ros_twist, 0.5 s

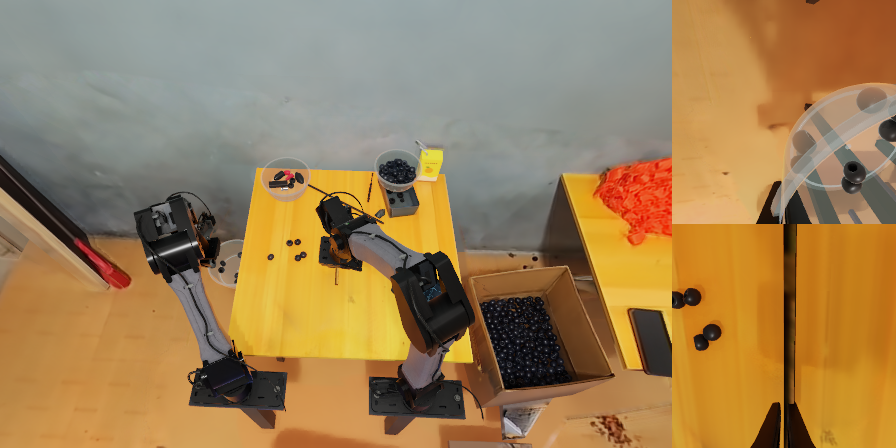R 307 -8 74, 28 14 -95, 0 -99 -15, 7. L 350 354 -67, -1 -16 -99, 3 -99 16, 3. Camera -187 -27 1000, 54 2 -84, 5 -100 0

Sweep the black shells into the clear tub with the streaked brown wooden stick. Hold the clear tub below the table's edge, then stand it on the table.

right_twist: {linear: {x: -0.001, y: 0.000, z: 0.000}, angular: {x: 0.00, y: 0.01, z: 0.01}}
right_gripper: {position: 0.000}
left_twist: {linear: {x: 0.000, y: 0.000, z: 0.000}, angular: {x: 0.00, y: 0.00, z: 0.00}}
left_gripper: {position: 0.000}
